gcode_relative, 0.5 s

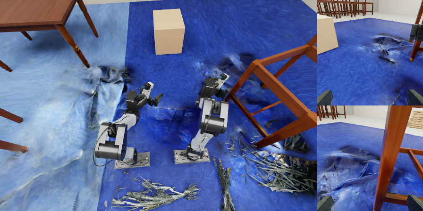R 385 -429 260, 45 -88 -12, -88 -46 6, 92. L 362 5 275, 64 -76 -11, -76 -65 3, 92. Camera -122 10 957, 49 -2 -87, -7 -100 -2

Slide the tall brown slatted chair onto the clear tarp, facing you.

T1 G91 G1 X0.5 Y-11.6 Z-6.8 A-2.3 B-3.0 C-4.0 S92.2
T2 G91 G1 X0.5 Y-14.9 Z-5.6 A-1.7 B-3.2 C-3.1 S92.2
